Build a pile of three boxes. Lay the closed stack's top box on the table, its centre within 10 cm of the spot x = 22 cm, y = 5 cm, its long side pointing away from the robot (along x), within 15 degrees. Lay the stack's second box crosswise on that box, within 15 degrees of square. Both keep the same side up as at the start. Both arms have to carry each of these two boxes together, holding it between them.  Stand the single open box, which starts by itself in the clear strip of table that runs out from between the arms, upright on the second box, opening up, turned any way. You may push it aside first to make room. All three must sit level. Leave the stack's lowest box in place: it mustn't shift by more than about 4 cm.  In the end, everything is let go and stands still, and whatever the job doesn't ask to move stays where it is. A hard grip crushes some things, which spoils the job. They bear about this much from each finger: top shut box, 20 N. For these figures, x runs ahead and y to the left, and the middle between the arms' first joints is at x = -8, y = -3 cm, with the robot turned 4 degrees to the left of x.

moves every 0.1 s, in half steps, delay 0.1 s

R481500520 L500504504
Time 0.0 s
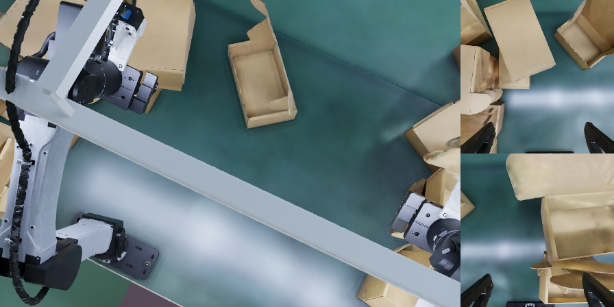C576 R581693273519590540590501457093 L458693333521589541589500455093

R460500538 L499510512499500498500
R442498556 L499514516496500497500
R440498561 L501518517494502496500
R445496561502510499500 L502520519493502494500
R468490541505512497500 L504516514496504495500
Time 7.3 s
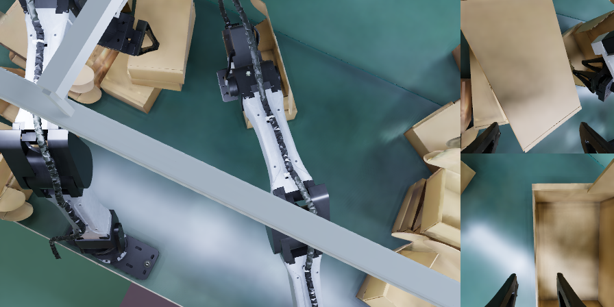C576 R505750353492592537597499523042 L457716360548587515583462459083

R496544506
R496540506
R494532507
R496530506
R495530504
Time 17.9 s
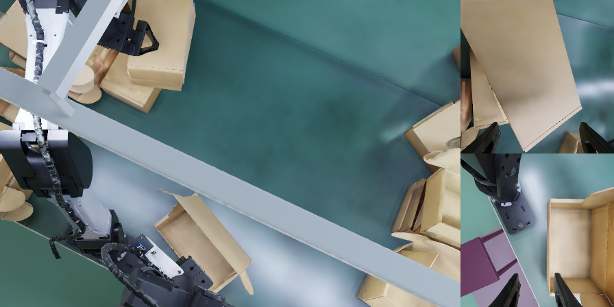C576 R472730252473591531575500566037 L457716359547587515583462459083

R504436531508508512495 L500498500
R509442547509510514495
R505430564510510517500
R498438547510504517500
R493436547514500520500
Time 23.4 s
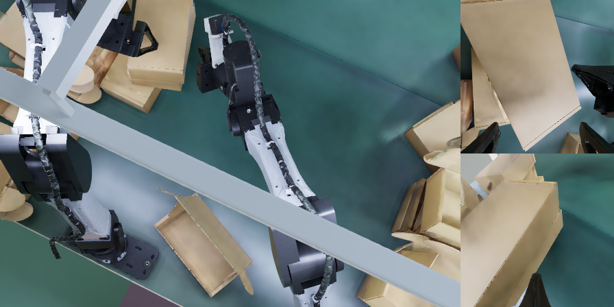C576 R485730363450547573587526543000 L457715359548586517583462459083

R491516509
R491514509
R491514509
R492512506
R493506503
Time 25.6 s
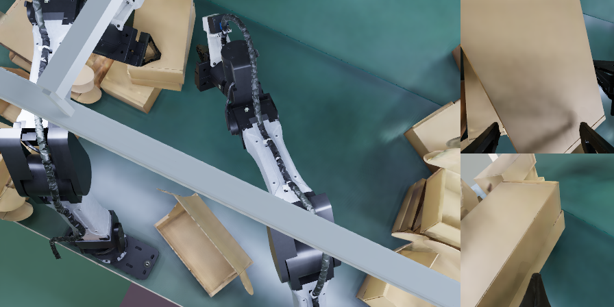C576 R484731365449545573586528543000 L457726359548586516583461459083

L500500504
R502504499 L499496503
L499496503
hold
hold
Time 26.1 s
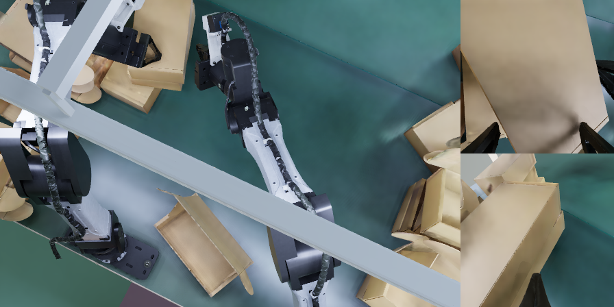C576 R484730365449546573586528542000 L457726359549586516582461459083

hold
hold
hold
hold
R489500496502496499500 L508500498
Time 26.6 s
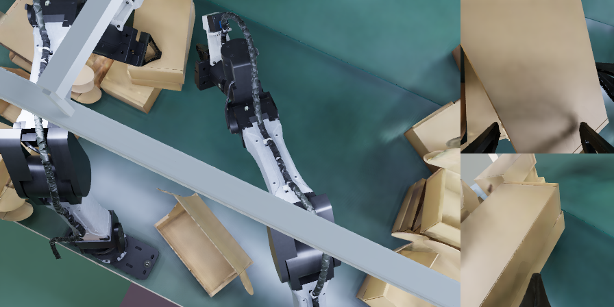C576 R484730365449546573586528542000 L457726360549585518583461459083

R479500492 L516502497
R481500493 L514502498
R476500491502494499500 L519502498
R479500492 L520500500
R481500491502496499500 L520502500
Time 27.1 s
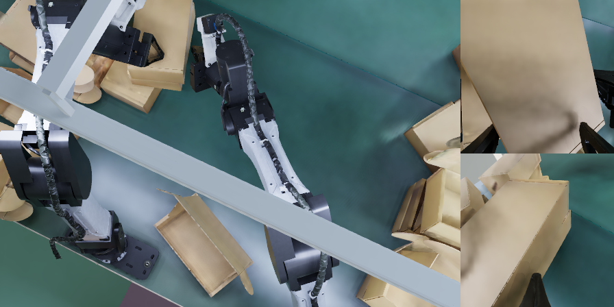C576 R481730363448546572585528544000 L458726359549586518583461461083

R481500493 L517502499
R481500493502496499500 L517502499
R479500492 L522500499
R473500490502494499500 L525500497
R473500489502494499500 L527500496
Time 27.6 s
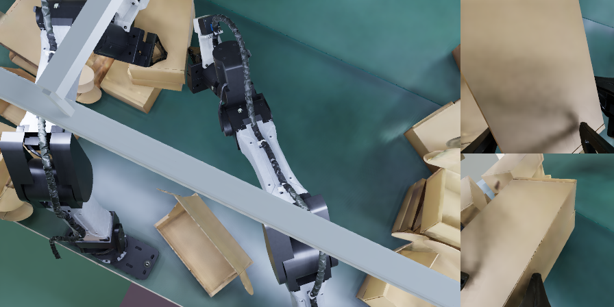C576 R480730363447546571585528545000 L460726359546587519585463462083

R473500489502494499500 L525500497499506498500
R473500489502494499500 L524500495500506496500
R473500489501492502500 L524498495500508496500
R473500489501492502500 L524498495500508496500
R473500489501492502500 L524500495500508496500
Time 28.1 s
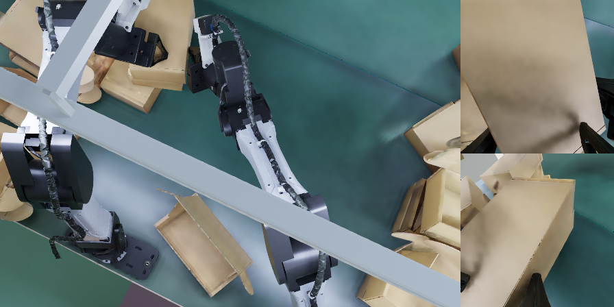C576 R480730363448546572585528544000 L460726359545587519586464463083

R473500489501492502500 L522498496500508496500
R475500489501492502500 L522498496500508496500
R473498490501492502500 L521498497499508494500
R473498489501492502500 L521498497499508494500
R475492489501492502500 L519492498499508494500
R478484490501494502500 L516484497499508494500
R483474492501494502500 L513474499499506494500
R487466495 L509466500500506496500
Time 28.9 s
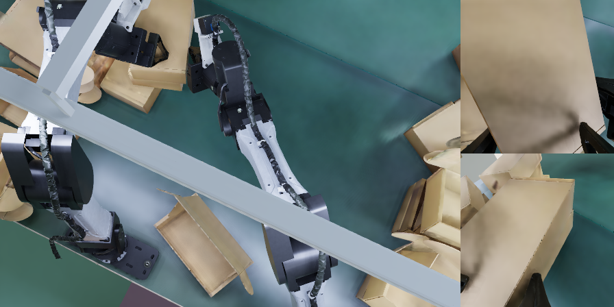C576 R480730363448546572586527544000 L460726359545587519586464463083

R486456493503494501500 L507460501500506496500
R485452492504494503500 L509462500499506494500
R485450492504494503500 L508466498497506495500
R484444490504494503500 L507470497497506495500
R487448491504494503500 L507482497495506494500
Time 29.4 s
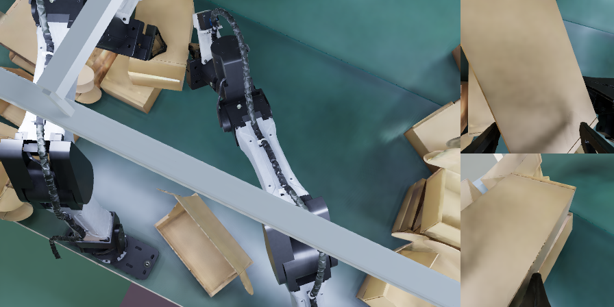C576 R480727364449548571586527543000 L460718360545587521586465462083

R487454491506494504500 L507496497493506494500
R487460491506494504500 L507504497493506494500
R487460491506494504500 L508508498493504494500
R487460491506494504500 L509506500495504494500
R488458493508494503500 L507506501495504494500
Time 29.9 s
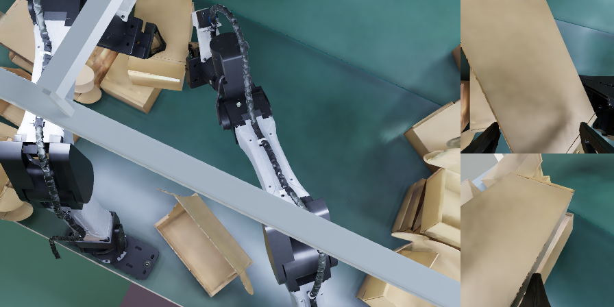C576 R480727363449549571586528543000 L460716359545587521585465461083

R488458493509494505500 L507504501496504495500
R489456494509494505500 L507500501497504495500
R489456494509494505500 L508498498499502494500
R487458495509494505500 L508496498499502494500
R488462497509494505500 L508498498
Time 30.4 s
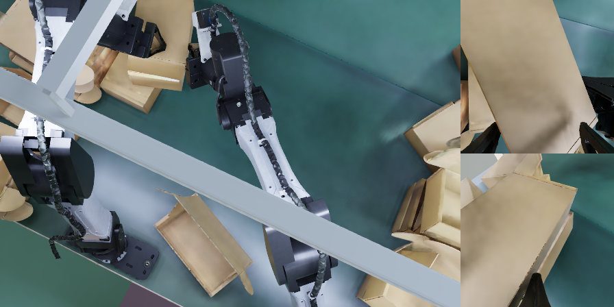C576 R480726363449549570586528543000 L460717360545587519585464461083

R488470499506494504500 L508498498
R488484497506494504500 L510498498
R488490497504496503500 L510498498
R488492497504496503500 L510498498
R488492497504496503500 L510498498
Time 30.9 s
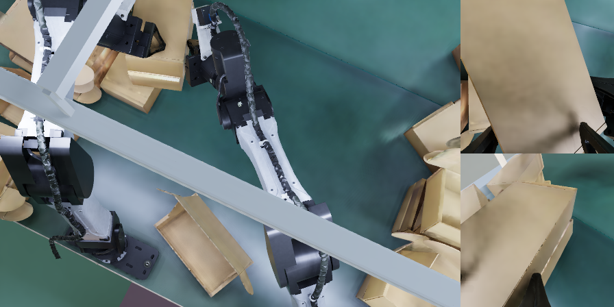C576 R480723363449548571586527544000 L460717360546587519585464461083

R494478492504496503500 L513484494
R500466487 L517472490
R521462466504502503500 L534468469501508497500
R539468446501508502500 L549472453501512497500
R540486448499510503500 L550480450501512497500
R544498448499514503500 L550478441504514498500
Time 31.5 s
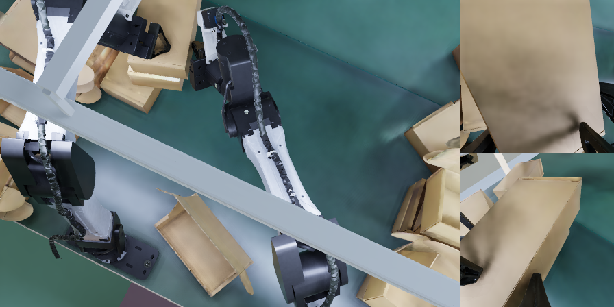C576 R484715358450546573587526543000 L464714357547587516583463458083

R546514448499518503500 L548480438504516498500
R547530449495520503500 L546484439502516499500
R552530447495524503500 L550486437504518498500
R557532447496526502500 L552488436505520497500
R554534450496526502500 L549492440505520497500
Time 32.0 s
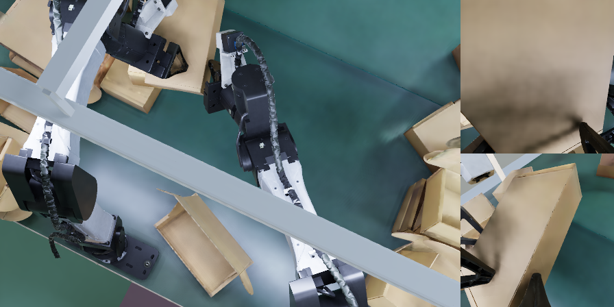C576 R492711345457544579590525535000 L473712347549587510577462449083

R558542453497528504500 L550502441507520497500
R558550455497530504500 L551512443507522497500
R556556459497530504500 L546518448507520497500
R557562462499530503500 L547526449507520497500
R557566462501530502500 L547532449508518494500
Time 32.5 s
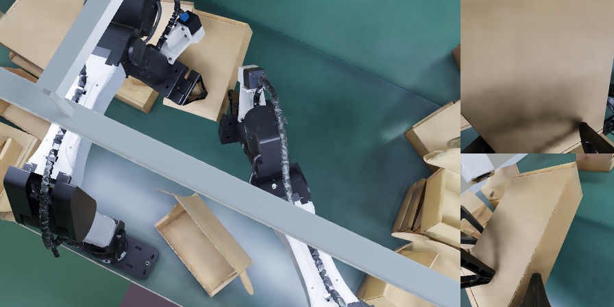C576 R501715332467545583594526523000 L482716336550587503570462439083

R553564467501530502500 L542532454506516495500
R553568467502530504500 L544534457508516494500
R553572467502530504500 L546538461510514493500
R551570467502526504500 L542536463510512493500
R549574468502526504500 L543540464510512493500
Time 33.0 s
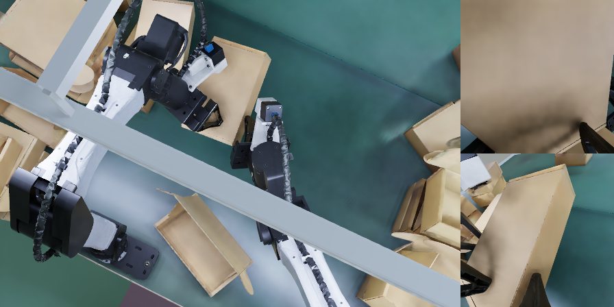C576 R509725323478544587596526511000 L490727326550587496562462431083

R549576468504526503500 L545542473512512492500
R546574470502524504500 L542538476512510492500
R542578472502520504500 L542544481511508490500
R538582473503518505500 L542548487513506490500
R531568481503514505500 L535536495513504490500
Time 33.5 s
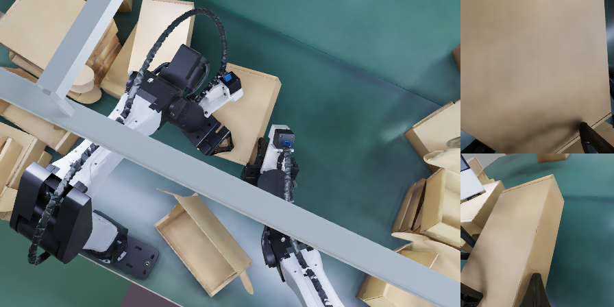C576 R516736315487543589597525501000 L496740318549587490555461427083

R526576490502512504500 L530540503514500491500
R522582496500510504500 L529546511515498491500
R520592495497508504500 L523556511514498491500
R519590493497508504500 L521554512512500492500
R531570490496512500500 L513532527516496497500
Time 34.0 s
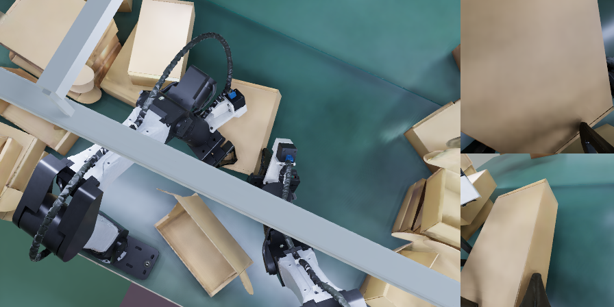C576 R519749314491542590597525498000 L497751315549587490554461426083

R537556485493514499500 L498524534518492505500
R543542478490514498500 L480518538518492509500
R553538471490516498500 L466514545517490512500
R552510469490512498500 L465488543516492510500
R549484468490510498500 L467460538512494507500
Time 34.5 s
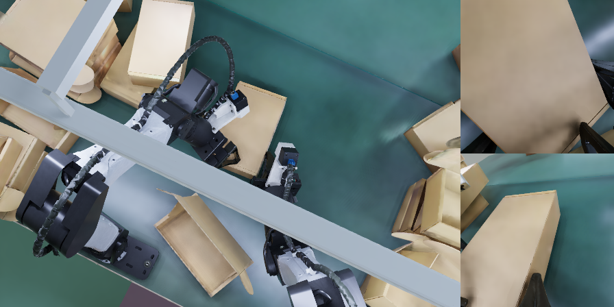C576 R520752313492542590597525497000 L499753316551585492553461424083

R544464471490510498500 L473432532511494506500
R541476470482510495500 L478416524511496504500
R542522476473512490500 L475438516510494507500
R546558481471516489500 L470468512507494510500
R551582481468518488500 L466496512506490513500
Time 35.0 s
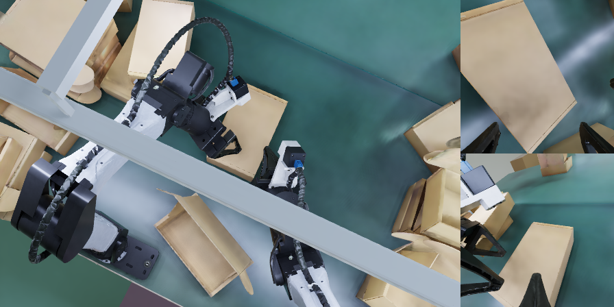C576 R518734311484533593595531506000 L500741318555583491548459423083

R553582482470520488500 L466504518509490514500
R553574486474520488500 L469504523510490513500
R554566488477522489500 L472502524512490512500
R546558490482518491500 L473502523512490512500
R534542488488514493500 L480502518512492512500
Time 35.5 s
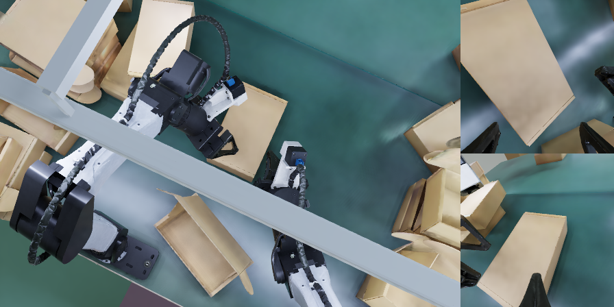C576 R521739310487541590596528501000 L498740318554583491550459424083

R522526490493510494500 L484506514510494511500
R511512495496506497500 L487508510504496509500
R504502500 L492508506503496505500
L497506504
L500504500
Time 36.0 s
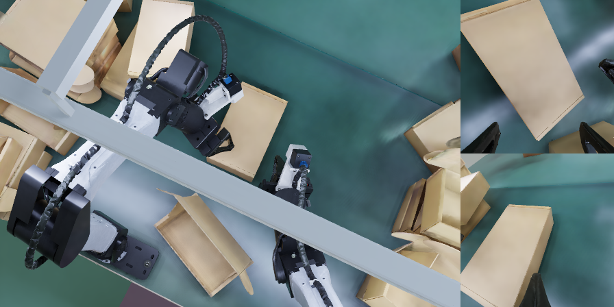C576 R524744309493546589597525494000 L495740320551586496553465423083

L501504497
L501504497
L501504497
hold
hold
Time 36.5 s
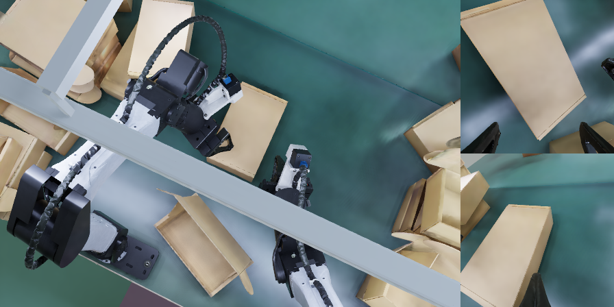C576 R524744309493546589597525494000 L495741320550587496554465423083

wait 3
L501480506501492502494
L499460512503484505494
L496458539507470510490
L493460570512460512492
L489476580514454516488
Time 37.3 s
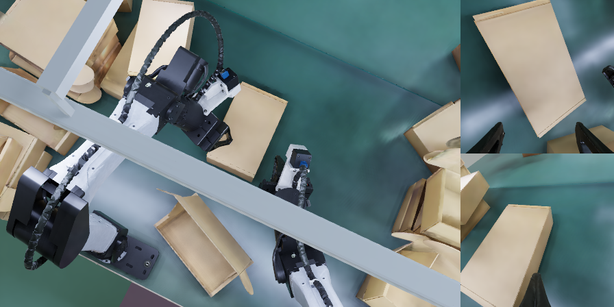C576 R524744309493546589597525494000 L495738323548588501562467429073

L486492584513452518492
L486502584513450518489
L487504586514448520492
L487500586517446518488
L490496587519446518492
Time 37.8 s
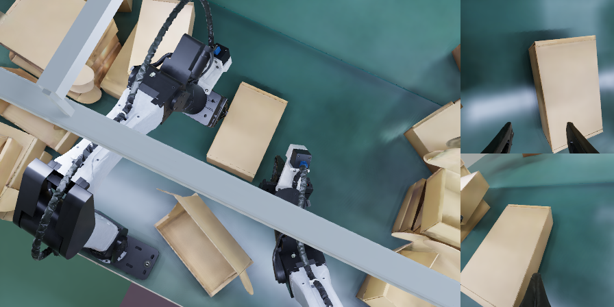C576 R524744309493546589597525494000 L492738335536592518582478448055

L491496584519446518488
L492494581519446518492
L490494582517446518488
L489494580519446518492
L486496579518446520488
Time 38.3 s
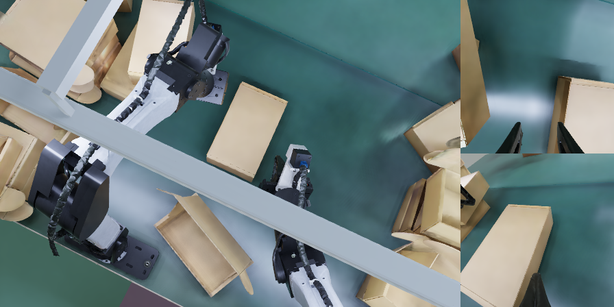C576 R524744309493546589597525494000 L491739348518593533596490474036

L483498576518446520492
L482498575516446521488
L477498573517446523492
L475500574515446524488
L474500572515446524492
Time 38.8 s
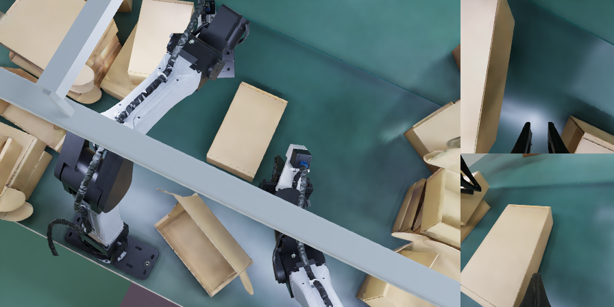C576 R524744309493546589597525494000 L490740362498590543600500505017

L472502568513450523491
L472502557510456522495
L468502546507464521500
L470502536507470519500
L472502520504480518500
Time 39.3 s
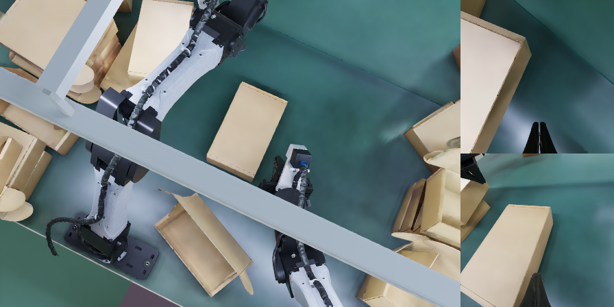C576 R524744309493546589597525494000 L490740375481586547595505529004

L474502519503484516496
L474502519503486516500
L476502524502486514500
L476504524502486514500
L477504522500488515500
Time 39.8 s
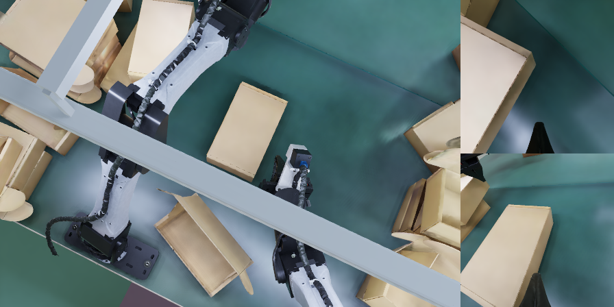C576 R524744309493546589597525494000 L489740378475585547593507537000

L476504520500488515500
L478504515500490515500
L477504508500492513500
L478504504500494513500
L480504505501494513500
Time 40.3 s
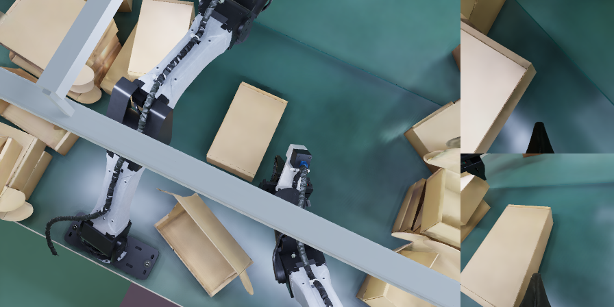C576 R524744309493546589597525494000 L488741381472584546591509540000

L481502507501496513500
L481502507501496511500
L485504505500496509500
L488502503499498507500
L494500501
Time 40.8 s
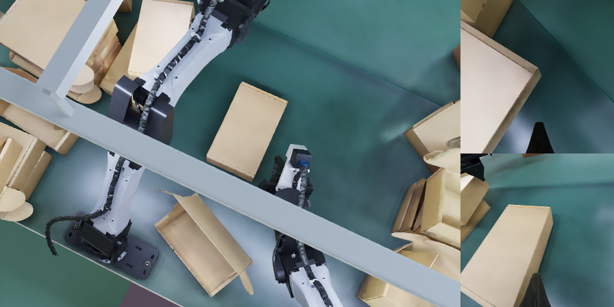C576 R524744309493546589597525494000 L486741382468583545590512542000

hold
hold
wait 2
L493508503
L483516506502498499500
L472526515
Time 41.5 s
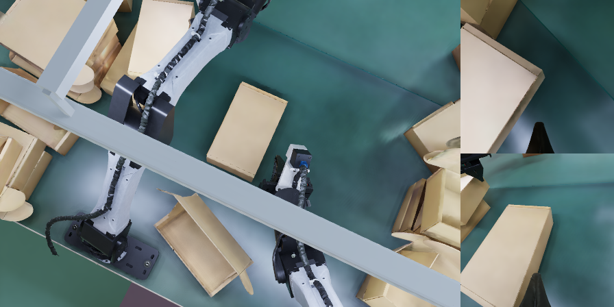C576 R524744309493546589597525494000 L485741382466583545589513543000

L465532519499496498500
L465518529500490496500
L471510531500488496500
L484508523500490496500
L486508513497490495500
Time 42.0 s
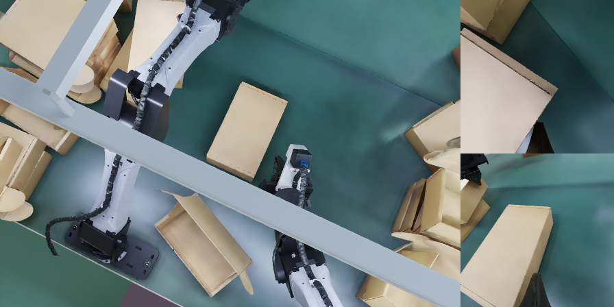C576 R524744309493546589597525494000 L478744387463582543586513549000

L485508505496488495500
L481506507496488495500
L480508505496488495500
L487510500494492496500
L487510500494492496500
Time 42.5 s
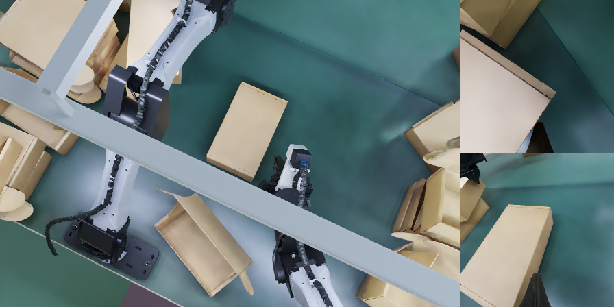C576 R524744309493546589597525494000 L475744390462583542583511554000

L487512500494492496500
L485512500493490494500
L490512498496492495500
L496510495496494495500
L500510491494498496500
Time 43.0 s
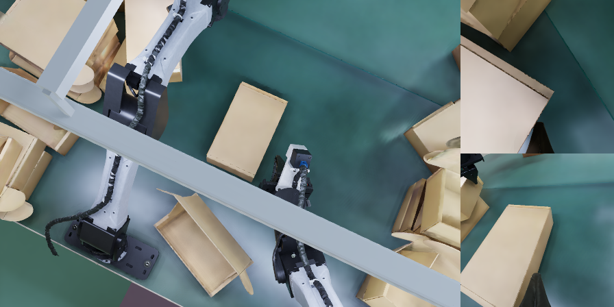C576 R524744309493546589597525494000 L472744391460583539580511558000

L503510492494500496500
L504510494496500495500
L504510494
L504510494
L502510495
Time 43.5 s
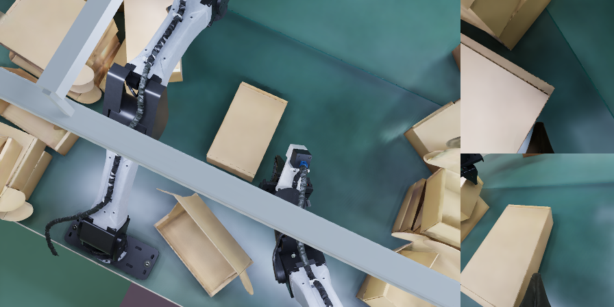C576 R524744309493546589597525494000 L472744391461584538580511559000

L500508496
L498506496
L499504498
hold
hold
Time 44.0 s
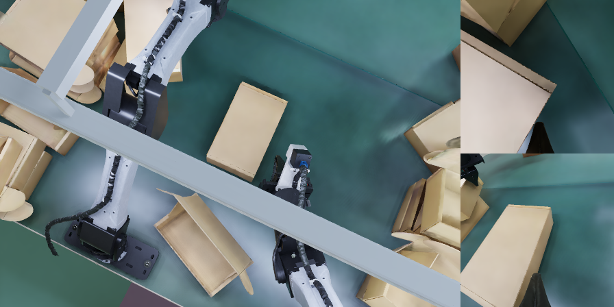C576 R524744309493546589597525494000 L472746390462585537580511559000

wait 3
L512490501
L522482499
R490498520502496499500 L526460485504502500514
R478498539504492500500 L527442472508502498506
R463494563506486499500 L517436457514506498508
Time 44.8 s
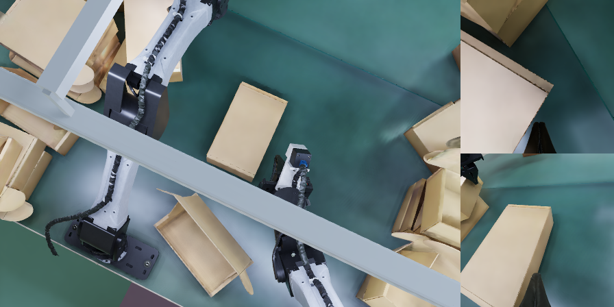C576 R524744310493546588597525494000 L473745390462585537580510559005

R456484576511482499500 L506418451522508496500
R453476584515478500500 L494400459534508493505
R464478556514482498500 L500406491535506490500
R464482554514480498500 L496418495540508490509
R459484559514476496500 L489432492540512492509
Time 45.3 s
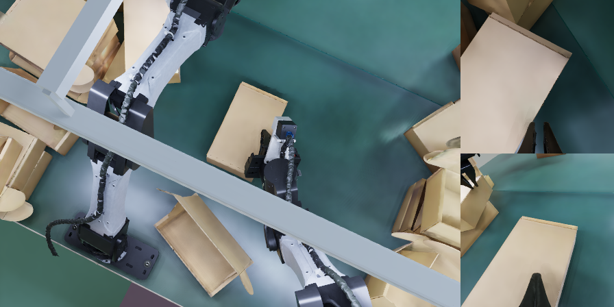C576 R517744323485543589597526504000 L473737380466583544582504557013

R457484569514474496500 L484444479538512496505
R453484570516470497500 L484426485547514491510
R453484570516468497500 L484418490552514489510
R462488560514472496500 L487426495549514491505
R458490562514470496500 L485426496549514491511
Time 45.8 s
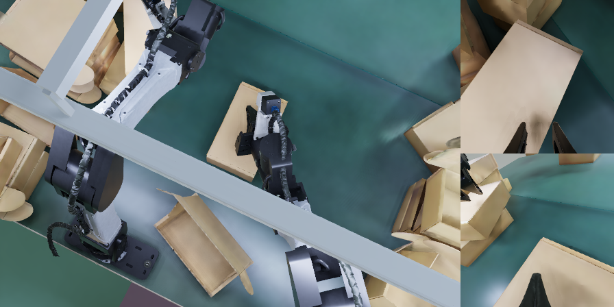C576 R509743337471536589595524521000 L467733370472576558585491552028

R454488563515468495500 L484428494549514492511
R457492564516468497500 L479436488545514492506
R455494565514466496500 L474436488547514491511
R453496566514466496500 L474436488549514491511
R453494566514466496500 L477442484544516490506
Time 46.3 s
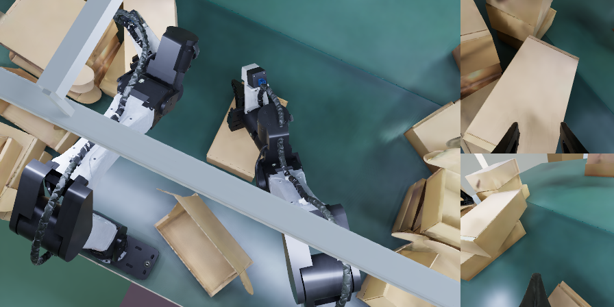C576 R501741352456528585590521540000 L461729363480564574588478543046

R451504565511466495500 L479448483544518490511
R451512560508466494500 L479452483545518488511
R450518563506466493500 L478458477545520488506
R465522538501476493500 L492454493538516491500
R460530528499478494500 L499458498536516492508
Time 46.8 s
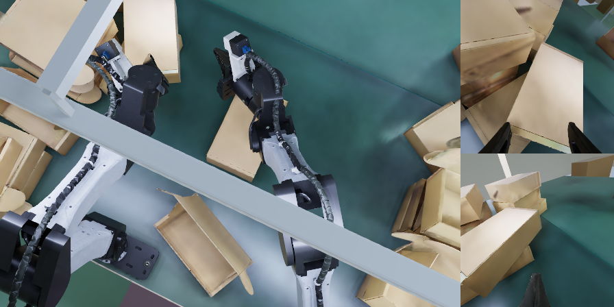C576 R491737367441519578580514558000 L452730355487552585588467533060

R456536518497480495500 L504464503536516492508
R449536524500480496500 L497480493532514494505
R454540519497482495500 L497476495532514494500
R456538510496484495500 L504462503533512496500
R461534496496486495500 L509458509531510495500
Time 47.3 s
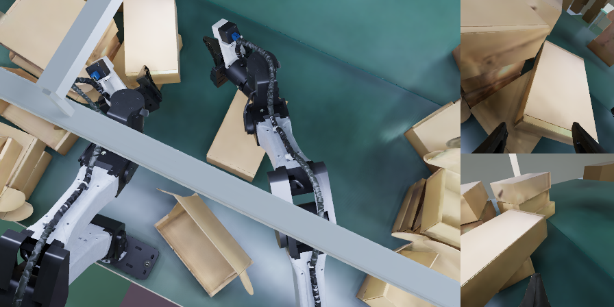C576 R486739374434517573575510566000 L449735351493544590588461526068

R466532489496490495500 L512458512527510496500
R472532487496492497500 L510462513525508497500
R473534489496492497500 L510468511523508498500
R475536489496492497500 L510474511520508500500
R475534489498494496500 L509476509520506500500
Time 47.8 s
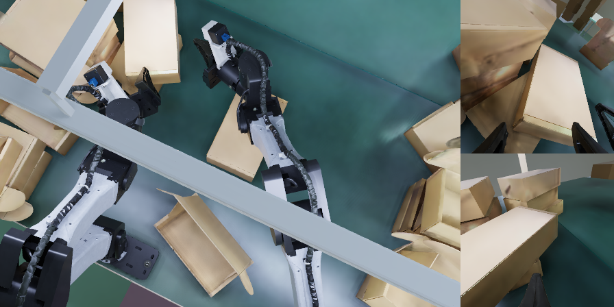C576 R481742373431517570572510569000 L449735351496537593588458521068

R476528491499494498500 L508472512520506500500
R479520492 L507470510517506499500
R484518494 L510466511517506499500
R489518496 L509464509515506500500
R492518497 L509466509513506500500
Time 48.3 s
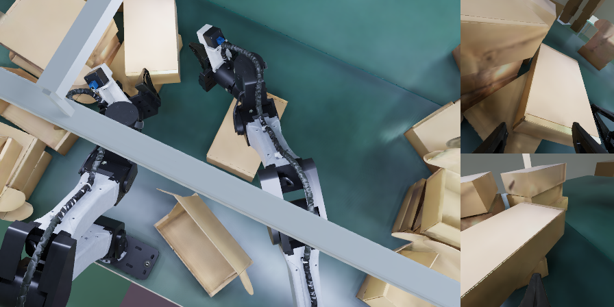C576 R479743372429517569571510570000 L449736351497535594588457519068

R492518497 L508470507513504500500
R492518497 L508470507512504501500
R494516496 L505472506512504501500
R494508496 L506480504509504500500
R495500498 L504484503506502499500
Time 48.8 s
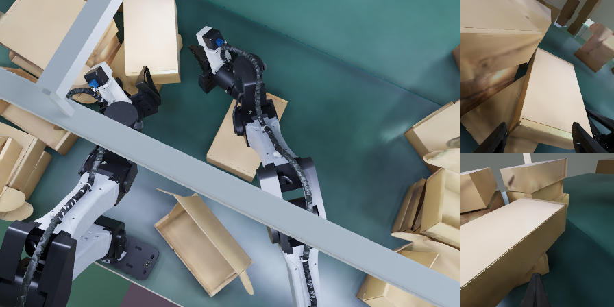C576 R478746372429518568570510570000 L450734352498532595588457517068

L503490501
hold
hold
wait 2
R502498499496500497500 L501510513498504501500
R502498499491502495500 L503518525500508500500
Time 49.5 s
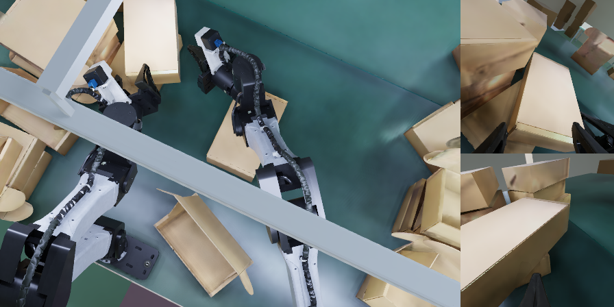C576 R477746372429518568570510571000 L450732352498529596588456515068

R501498497482502489500 L504530542500516500500
R501494497475504485500 L506530555503522501500
R500486496481504487500 L511514561506524499500
R500476496489504492500 L516494568510524498500
R503468496496502495500 L518492547508518498500
